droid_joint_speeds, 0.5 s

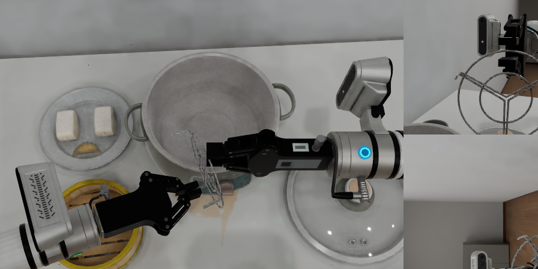R joints 20 87 57 76 154 -61 -201, 313 -5 323, 13 99 -1, -1 -1 -100, 16. L joints -7 -97 114 77 -129 -57 107, 307 25 216, 27 -94 -21, -96 -28 1, 4. Camera 112 37 796, 44 -5 -90, -12 -99 0

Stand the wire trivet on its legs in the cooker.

[0.04, 0.04, -0.02, 0.03, -0.02, 0.08, 0.02, 0.76, 0.00, 0.00, 0.00, 0.00, 0.00, 0.00, 0.00, 1.00]
